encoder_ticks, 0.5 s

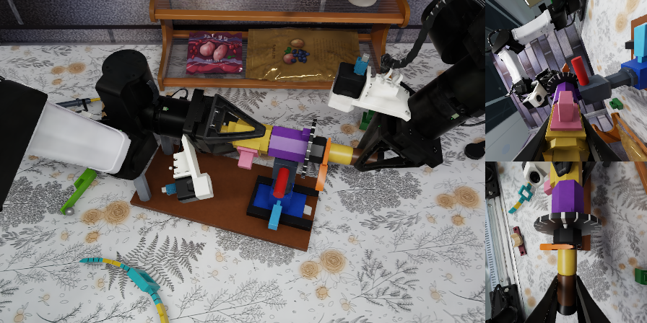R joints 10 88 79 -72 -29 -61, 278 -170 179, 4 50 -86, 96 -27 -12, 24. L joints -25 121 62 67 81 105, 323 -25 172, -28 -96 2, 37 -12 -92, 38. Camera -30 4 590, 59 -2 -81, -2 -100 1
2166,3054,2944,1231,1714,1356,24,1768,3426,2749,2810,2973,3246,38

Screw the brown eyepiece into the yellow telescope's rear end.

2155,3077,2964,1189,1714,1344,19,1768,3426,2749,2810,2973,3246,33
